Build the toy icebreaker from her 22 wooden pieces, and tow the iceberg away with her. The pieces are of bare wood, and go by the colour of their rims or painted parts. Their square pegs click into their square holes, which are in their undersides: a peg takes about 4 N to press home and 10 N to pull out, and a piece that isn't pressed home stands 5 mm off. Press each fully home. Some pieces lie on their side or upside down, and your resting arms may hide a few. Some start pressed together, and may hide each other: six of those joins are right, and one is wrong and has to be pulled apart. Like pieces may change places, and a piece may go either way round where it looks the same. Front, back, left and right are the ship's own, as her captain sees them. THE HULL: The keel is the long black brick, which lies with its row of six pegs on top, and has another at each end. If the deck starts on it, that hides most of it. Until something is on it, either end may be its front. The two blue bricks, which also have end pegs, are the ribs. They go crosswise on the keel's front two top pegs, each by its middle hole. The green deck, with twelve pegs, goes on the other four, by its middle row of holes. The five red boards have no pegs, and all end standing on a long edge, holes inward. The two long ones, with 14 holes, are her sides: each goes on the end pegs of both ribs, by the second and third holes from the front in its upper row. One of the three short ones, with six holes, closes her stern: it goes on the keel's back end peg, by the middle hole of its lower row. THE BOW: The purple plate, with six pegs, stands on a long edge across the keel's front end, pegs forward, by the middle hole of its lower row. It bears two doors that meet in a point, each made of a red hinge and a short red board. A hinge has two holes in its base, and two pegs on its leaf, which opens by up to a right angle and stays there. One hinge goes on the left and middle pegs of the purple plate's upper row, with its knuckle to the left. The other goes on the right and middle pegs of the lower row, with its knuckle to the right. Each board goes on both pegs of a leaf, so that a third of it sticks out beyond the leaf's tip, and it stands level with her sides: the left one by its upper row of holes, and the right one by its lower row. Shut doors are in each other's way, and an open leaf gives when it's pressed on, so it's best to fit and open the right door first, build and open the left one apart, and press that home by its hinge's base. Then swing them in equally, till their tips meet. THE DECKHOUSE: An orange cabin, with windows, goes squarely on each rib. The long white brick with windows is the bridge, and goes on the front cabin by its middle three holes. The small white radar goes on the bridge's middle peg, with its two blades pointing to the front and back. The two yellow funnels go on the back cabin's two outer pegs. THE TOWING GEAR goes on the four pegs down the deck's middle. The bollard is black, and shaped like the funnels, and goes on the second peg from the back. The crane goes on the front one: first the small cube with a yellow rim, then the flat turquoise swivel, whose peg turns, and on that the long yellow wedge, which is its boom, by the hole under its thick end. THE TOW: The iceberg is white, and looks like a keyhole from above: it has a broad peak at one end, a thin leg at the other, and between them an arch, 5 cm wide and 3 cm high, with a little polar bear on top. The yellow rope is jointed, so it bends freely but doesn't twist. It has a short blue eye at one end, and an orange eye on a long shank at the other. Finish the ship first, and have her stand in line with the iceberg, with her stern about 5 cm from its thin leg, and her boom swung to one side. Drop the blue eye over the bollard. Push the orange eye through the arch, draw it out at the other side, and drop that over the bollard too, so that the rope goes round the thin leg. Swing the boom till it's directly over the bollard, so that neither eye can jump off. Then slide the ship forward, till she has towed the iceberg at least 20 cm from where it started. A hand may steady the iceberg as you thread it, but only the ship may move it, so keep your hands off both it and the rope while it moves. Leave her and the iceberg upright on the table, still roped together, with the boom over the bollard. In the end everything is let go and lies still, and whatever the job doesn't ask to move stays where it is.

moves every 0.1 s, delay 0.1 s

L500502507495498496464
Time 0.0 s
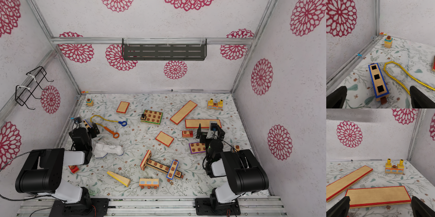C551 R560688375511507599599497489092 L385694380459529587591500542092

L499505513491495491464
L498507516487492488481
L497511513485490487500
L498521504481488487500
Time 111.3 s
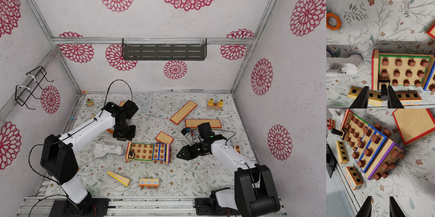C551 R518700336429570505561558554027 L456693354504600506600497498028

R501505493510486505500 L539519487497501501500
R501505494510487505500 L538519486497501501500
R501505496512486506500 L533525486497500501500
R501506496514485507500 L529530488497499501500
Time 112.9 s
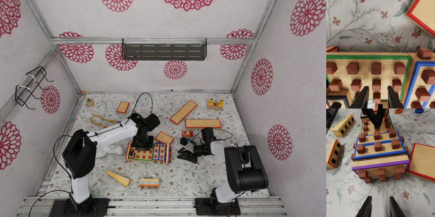C551 R517710342415553508515509598027 L473706348502600501600498495028

R489510502506494505500 L500499498
R489510500504494504500
R491508498503495504500
R491508497500497503500
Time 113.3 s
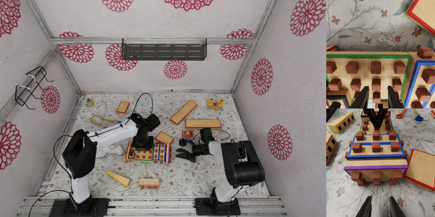C551 R515712345414550509510499599027 L473706347502600501600498495028

R491509495498498503500
R490510494496498502500
R492509494494499502500
R494507495494500502500
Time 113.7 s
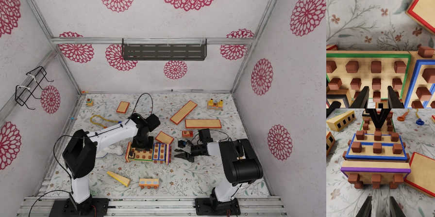C551 R513714345413548509507494600027 L473706347502600501600498495028

R496506494493500501500
R497506493493500501500
R497506493492500501500
R497506493492500501500
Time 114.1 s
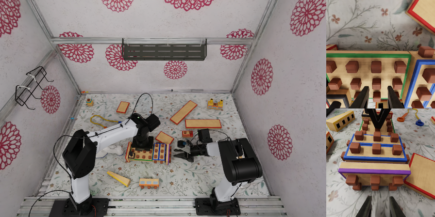C551 R512714346413548510508494600027 L473706347502600501600499495028

R497505493493500501500
R498503495495499501500
R499501497
R500501498
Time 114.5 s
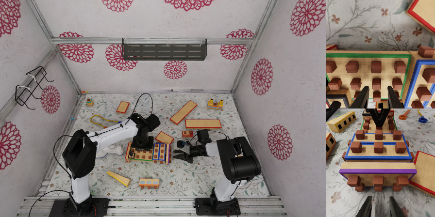C551 R512715344412548507508499600027 L473706347502600501600499495028

hold
hold
hold
R500499502
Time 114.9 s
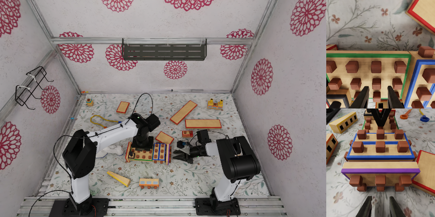C551 R512716343412547506507501600027 L473706347502600501600499495028

R500498502
R500499503
R500499502
hold
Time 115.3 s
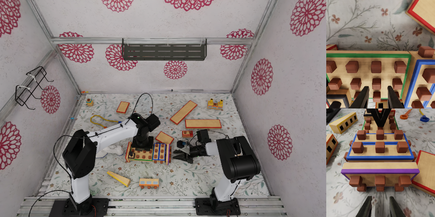C551 R512715344412547506507501600027 L473706347502600501600499495028

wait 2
R497502500 L498501501
R494504500 L496503501500499501500
R492506500 L496505501
R491507500 L497507501
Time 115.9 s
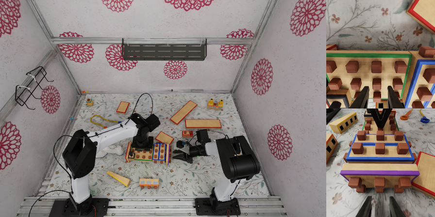C551 R511715344412547506506500600027 L473706347501600500600499495028

R493507500 L498508501
R494507500 L500509502
R495507499 L500511502500500500500
R495507499499503498500 L499512502
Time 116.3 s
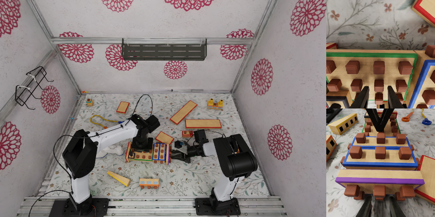C551 R508716344411546505505499600027 L472708346500600499600500495028

R496506499499503498500 L497517499498500502500
R496505500499502498500 L495522497496500504500
R495503501500501499500 L495524496495500505500
R493501500501500500500 L494527495494500506500
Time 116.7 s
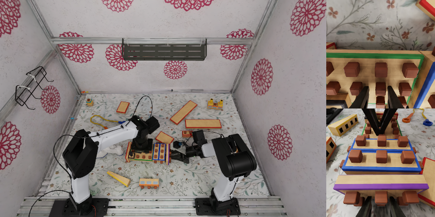C551 R506716344411545505505500600027 L472709345500600499600500495028

R490498500502499502500 L493527495494500506500
R488496500503498503500 L493528495494500506500
R488495500503498503500 L493528495494500506500
R488495500504498503500 L493529494494500506500
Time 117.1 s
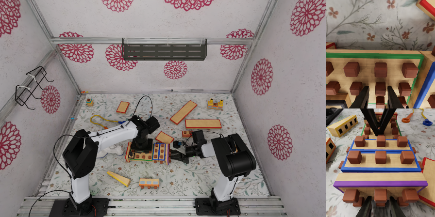C551 R506716344411545505506500600027 L471709346500600499600500495028

R494499500502500500500 L496522497496500504500
R499503501501501498500 L498516499497500502500
R499504501 L498515500497500502500
R501504501501502498500 L500511501499500501500
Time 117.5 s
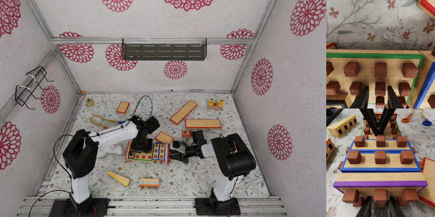C551 R506716344411545505506501600027 L471709346499600499600501495028

R502505501501502497500 L502508503500500500500
R504505501500502497500 L503505504
R505506501500502497500 L503503505501500499500
R506506501500502497500 L504500505
R506505501501502497500 L504498505
R506505500500502497500 L505495506501500498500
R506505500500502498500 L504494506
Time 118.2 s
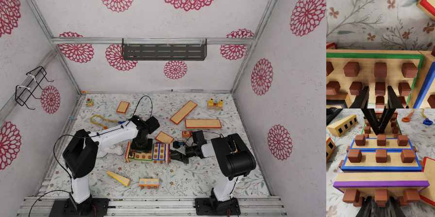C551 R506717344411545505506501600027 L472709346500600499600500495028

R505504500500502498500 L504495505
R505504501 L502497503
R504504500 L502497503
R504504500 L502497504
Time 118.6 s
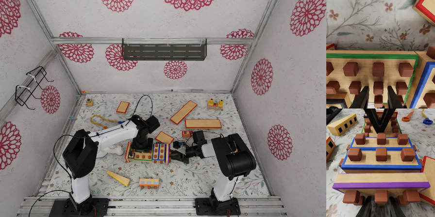C551 R506717344411546505506500600027 L472709346500600500600500495028

R503504500 L502497504
R503504499 L502498503
R502503500 L500500502
hold
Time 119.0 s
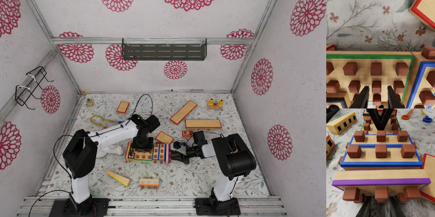C551 R507718344412547506507501600027 L473708347501600500600499495028

hold
hold
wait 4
R498499500 L500506500
R497499499 L500510500
